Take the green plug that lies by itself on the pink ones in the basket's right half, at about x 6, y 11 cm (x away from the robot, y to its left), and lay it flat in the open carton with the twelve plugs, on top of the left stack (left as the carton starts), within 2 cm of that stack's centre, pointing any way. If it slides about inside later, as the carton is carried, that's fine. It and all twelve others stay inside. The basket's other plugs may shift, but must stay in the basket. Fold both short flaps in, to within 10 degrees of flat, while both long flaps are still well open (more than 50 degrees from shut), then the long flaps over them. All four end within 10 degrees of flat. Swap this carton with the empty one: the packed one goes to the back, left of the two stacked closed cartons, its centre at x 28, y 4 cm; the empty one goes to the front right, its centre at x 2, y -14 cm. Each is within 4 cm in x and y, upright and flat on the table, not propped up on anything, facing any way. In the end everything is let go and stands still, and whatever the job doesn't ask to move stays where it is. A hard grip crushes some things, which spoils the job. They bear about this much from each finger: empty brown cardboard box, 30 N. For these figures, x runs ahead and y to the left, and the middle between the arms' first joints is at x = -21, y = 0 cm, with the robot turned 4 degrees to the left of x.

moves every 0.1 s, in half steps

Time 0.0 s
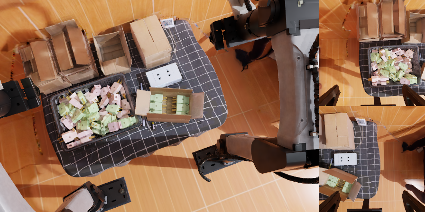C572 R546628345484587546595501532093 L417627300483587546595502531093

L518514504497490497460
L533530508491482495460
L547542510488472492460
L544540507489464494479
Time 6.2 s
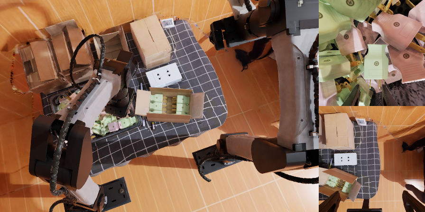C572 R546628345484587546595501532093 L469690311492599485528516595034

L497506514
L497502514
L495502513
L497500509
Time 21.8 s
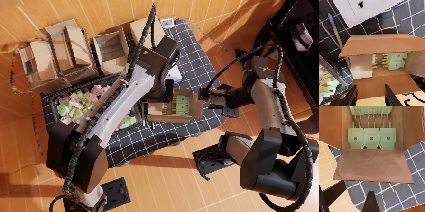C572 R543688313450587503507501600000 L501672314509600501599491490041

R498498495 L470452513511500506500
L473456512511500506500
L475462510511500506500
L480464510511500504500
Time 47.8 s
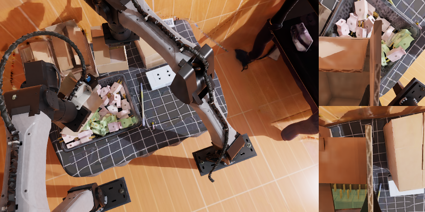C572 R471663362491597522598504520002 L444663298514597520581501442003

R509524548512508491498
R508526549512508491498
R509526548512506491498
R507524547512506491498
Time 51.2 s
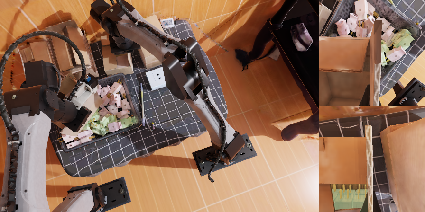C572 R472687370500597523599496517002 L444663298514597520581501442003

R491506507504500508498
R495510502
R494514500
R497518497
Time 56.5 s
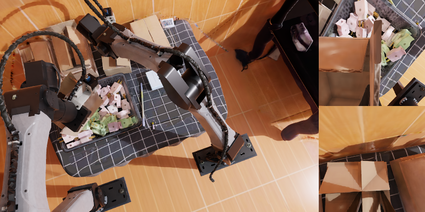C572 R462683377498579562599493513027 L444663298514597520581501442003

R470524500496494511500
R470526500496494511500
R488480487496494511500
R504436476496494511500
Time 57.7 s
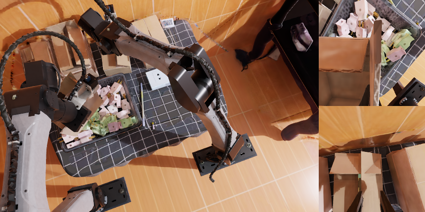C572 R464676372493582557599497516027 L444663298514597520581501442003

R497454501506500506500
R497458503507500505500
R497472503505500504500
R497488501
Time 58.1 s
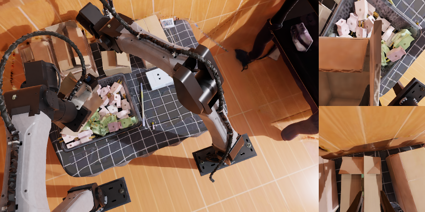C572 R464670372491580559599500516027 L444663298514597520581501442003

hold
R502508501
R501506503
R501506503
R501506503
R501506503
R501506503
R501506503
R499506502
R500506500
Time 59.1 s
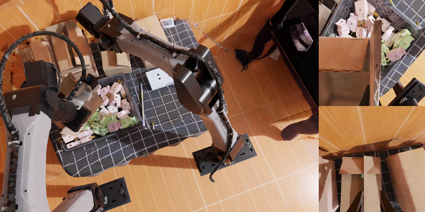C572 R464670372491580560599499516027 L444663298514597520581501442003

R489520519504498499500
R478532537510498501500
R474548544512496502500
R473562541510498501500
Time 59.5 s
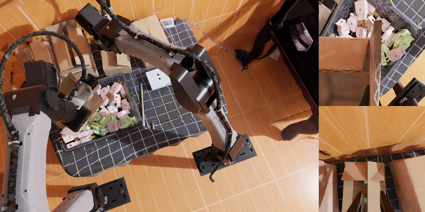C572 R461672376489577563598499518027 L444663298514597520581501442003

R479566529506498500500
R488570517
R495566509
R494560504
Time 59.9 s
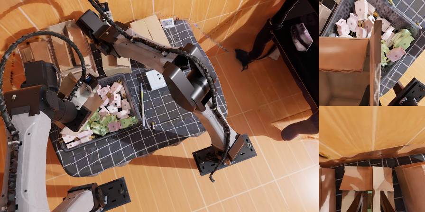C572 R458678378488575565598500519027 L444663298514597520581501442003

R497552503
R499548502
R504546501
R504546499
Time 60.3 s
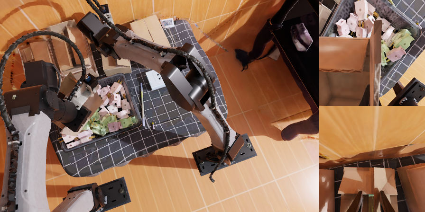C572 R458680378488575566598500519027 L444663298514597520581501442003

R504544499
R504542501
R504540501
R504538501
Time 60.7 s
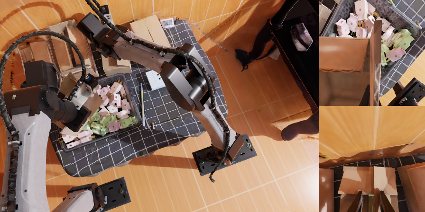C572 R458680378488575565598500519027 L444663298514597520581501442003

R504536501
R504534501
R504530501
R504518499
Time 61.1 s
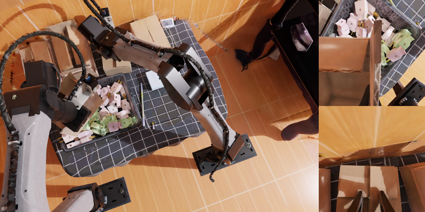C572 R458684378488575565598499519027 L444663298514597520581501442003

R504502499
R504496499
R504492499
R503488499
R505470493
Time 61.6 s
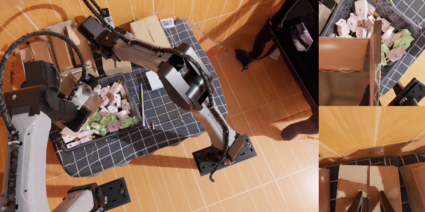C572 R458684378489575565598499519027 L444663298514597520581501442003

R508452490
R526418473492500499500
R542384458485502499500
R537388460489502502500
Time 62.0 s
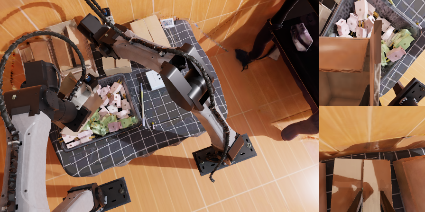C572 R461680375493579561598495518027 L444663298514597520581501442003

R523402470493500508500
R512436479495500507500
R506466483494500504500
R503474486494500504500
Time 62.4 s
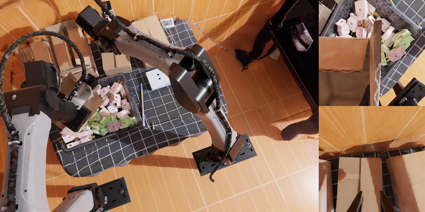C572 R463673373493579560598495518027 L444663298514597520581501442003

R501472492497500508500
R498474493497500508500
R498476495500498506500
R499476497502498507500
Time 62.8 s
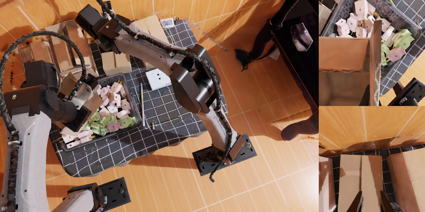C572 R463672372492581558598497518027 L444663298514597520581501442003

R498478499
R500488500
hold
R499512502
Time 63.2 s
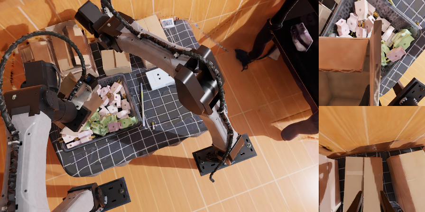C572 R463668372489579560598500519027 L444663298514597520581501442003

R499514502
R500516500
R502516501
R503514499
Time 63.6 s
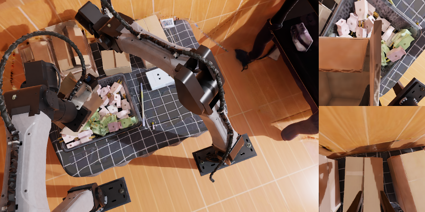C572 R463668372489579560598500519027 L444663298514597520581501442003

R502510501
R500508500
R500508500
R500506500
R522498504 L525502502500504500500
R544488507 L547504504500510500500
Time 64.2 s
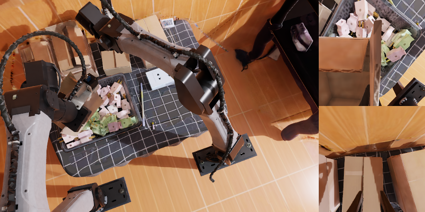C572 R464670372490580559598499519027 L446663299514597520581501441003

R571476510 L574506507500514500500
R582446514 L585508507498516499500
R582424514506500506500 L585512507498512499500
R555430511508498507500 L560512504497506501500
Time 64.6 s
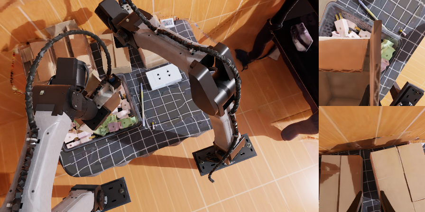C572 R478667374493581558599497516027 L459664300517597518573500432003

R556450505504496506500 L559512506497506501500
R563470501499496502500 L565512508497508501500
R578476500 L579512511498510499500
R564470504499498504500 L564506510500508500500
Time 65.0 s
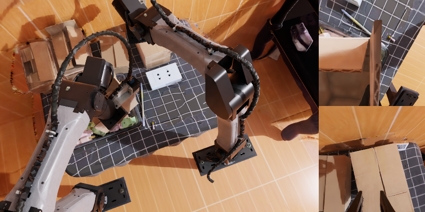C572 R490665375493582557599497516027 L471667300518597514567498426003

R565466502 L564498516503506499500
R564468499501496504500 L570496518504508499500
R575476497497496503500 L583498518504512499500
R559476500 L567500513503510499500
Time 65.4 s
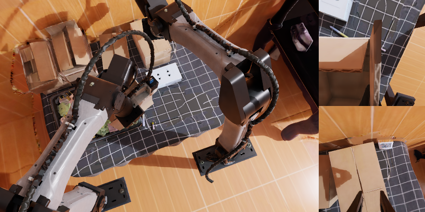C572 R502663376493583556599498514027 L482667301520597513561498421003

R562476499 L565502514503508499500
R565480495497494501500 L569500516503510499500
R576480495497496501500 L583500517503512499500
R562476499 L569500514503510499500
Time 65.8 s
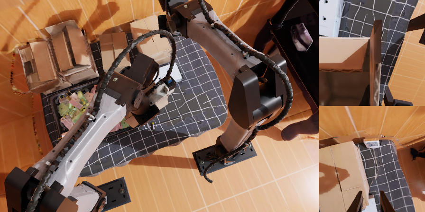C572 R514662377494584554599499513027 L493668302521597511555497417003

R563478495497496501500 L567500513503510499500
R566482494496494501500 L572502513503512499500
R577484491495494502500 L584502515503514499500
R565486491496496501500 L571504508501512498500
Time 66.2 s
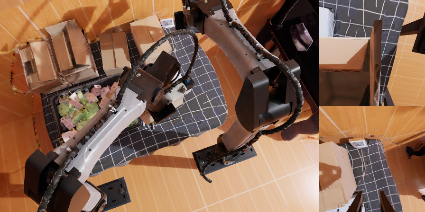C572 R526661378495585553599499511027 L505669304522597509549497413003

R555484488496494501500 L563508507501510498500
R550484490496492501500 L561510509501510498500
R557484488495492502500 L562522509501510498500
R569482490497496503500 L563532507501510498500
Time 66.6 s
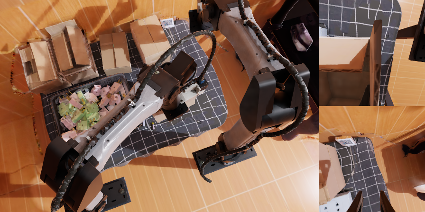C572 R537660378496586551599499511027 L513672305523597507543497410003

R567482490497494501500 L552544503
R563482490497494501500 L545548505
R559484489496492501500 L538550507
R554484491495492502500 L530556504
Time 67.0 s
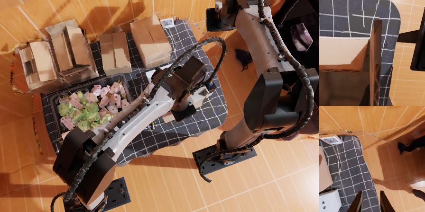C572 R549660378497587548600499509027 L520678306524597507541497409003

R536482494497492503500 L520552498
R514478496501492503500 L516550497
R496478501503492503500 L514544496
R489480500503494503500 L511542498
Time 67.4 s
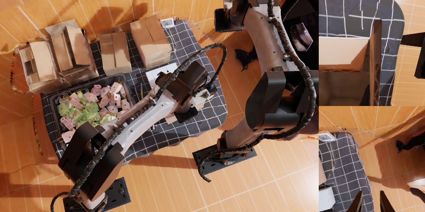C572 R554660377496588547599499510027 L522684307524597508542497409003

R489478500503494503500 L510540495
R491480501503496503500 L506532496
R491478501503496503500 L505530493
R493480502 L503530492
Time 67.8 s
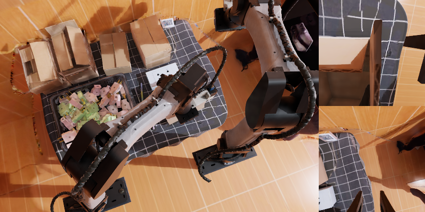C572 R553659377495588547599500511027 L523687307525596508542497409003

R496486501 L501534492
R496492499 L501536490
R499496497 L499534491
R498496499 L499528491
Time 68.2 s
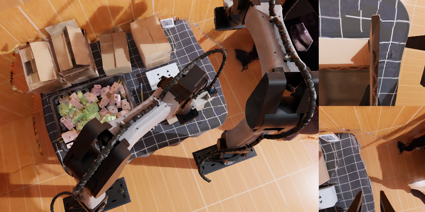C572 R553658377494588547599500512027 L523689307525596508542497409003

R500494500 L497524490
R500494500 L497522490
R500496500 L497520490
L495520490
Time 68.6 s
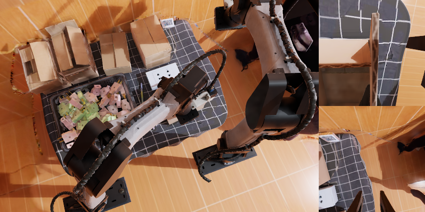C572 R553658377494588548599500512027 L524690307525596508542497409003

L495518490
L494512492
L497506497
L497502497
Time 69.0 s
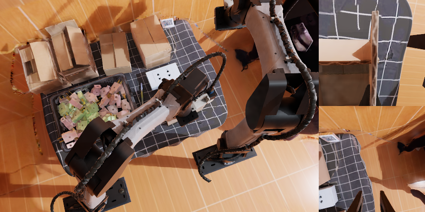C572 R553658377494588548599500512027 L523692306524597508542497409003

hold
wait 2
L499500497499500502525
L499500497499500502525
L498500499499500502514
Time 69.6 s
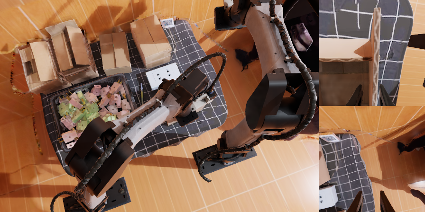C572 R553658377494588548599500512027 L523692306524597508542497409027

hold
hold
hold
L490450499
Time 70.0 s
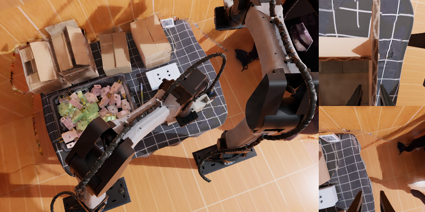C572 R553658377494588548599500512027 L523692306523597507542497409028

L480402497
L482352498
L487316500506502494500
L487354500506502494500
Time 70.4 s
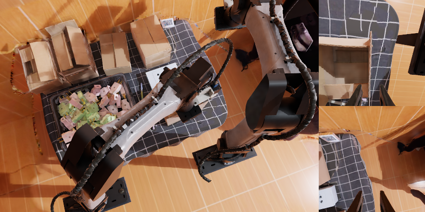C572 R553658377494588548599500512027 L523675306523597508542497409028

L481414493
L477470488
L482488491
L491484501
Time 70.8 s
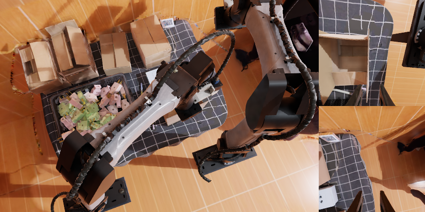C572 R553658377494588548599500512027 L521669304522597506542496409028

L494482504
L496482505
L501482504504500495500
L503482503504500495500
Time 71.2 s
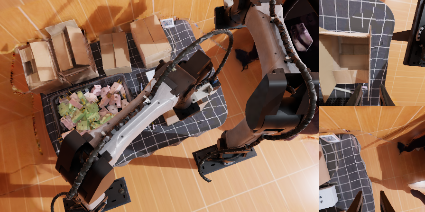C572 R553658377494588548599500512027 L520669305521598506542496409028

L506484502504500495500
L506486502
L504492501
L504496501
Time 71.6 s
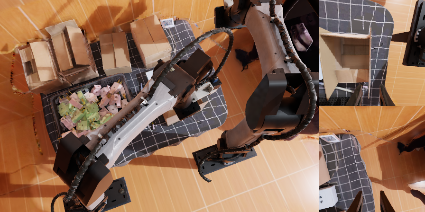C572 R553658377494588548599500512027 L520667305523597507542497409028

hold
hold
hold
hold
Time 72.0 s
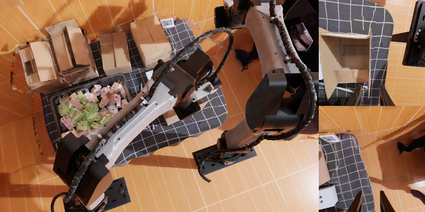C572 R553658377494588548599500512027 L520667305523597507542497409028

hold
hold
hold
hold
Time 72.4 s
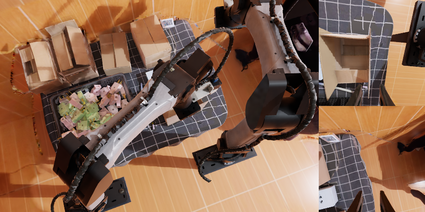C572 R553658377494588548599500512027 L520667305523597507542497409028

hold
hold
hold
hold
